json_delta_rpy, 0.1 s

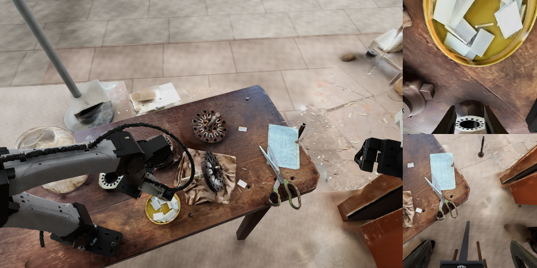R 277 -357 310, 44 1 -90, 0 -100 -2, 93. L 165 209 69, 4 15 -99, -99 14 -1, 34. Camera -48 -48 772, 53 15 -83, 27 -96 0

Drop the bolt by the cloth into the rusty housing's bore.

{"left": {"position": {"x": -2.8, "y": -27.5, "z": 1.2}, "rotation": {"roll": -0.9, "pitch": 0.0, "yaw": -1.9}}}
